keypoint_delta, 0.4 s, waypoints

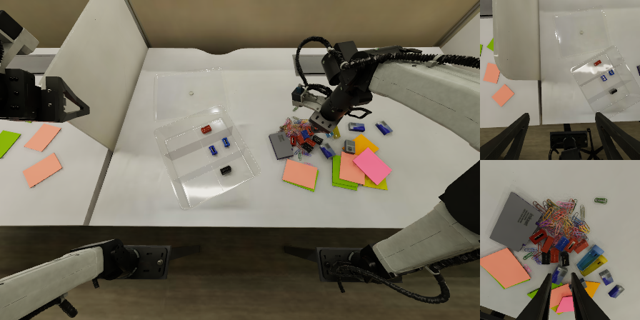R 237 462 323, 0 99 16, 63 -13 77, 28. L -340 257 222, 3 89 46, 100 -1 -4, 94. Camera 554, -1 91 41, 100 1 0

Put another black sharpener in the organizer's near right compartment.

R532536512511501482502506477 L500500500500500500500500500
